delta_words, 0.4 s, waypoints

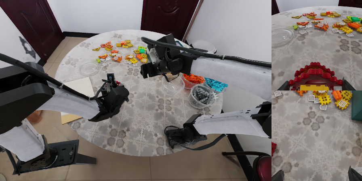R 104 391 415, -26 75 61, 91 -1 40, 91. L -90 474 370, -13 29 95, 99 -3 14, 71. Camera 563, 6 81 58, 100 -8 0

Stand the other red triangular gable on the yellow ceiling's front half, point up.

R right 0 tipaway 0 open 1 L down 17 away 2 tipnear 1 tipleft 1 close 4
